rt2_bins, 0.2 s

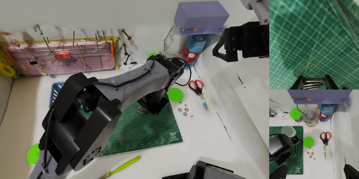R 279 -317 310, 55 0 -84, 0 -100 0, 92. L 274 -141 16, 0 1 -100, -78 -62 -1, 35. Camera 50 -14 558, 50 -14 -85, -16 -98 6

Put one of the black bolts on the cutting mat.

0 128 128 128 128 128 128 0 129 127 142 129 128 128 188
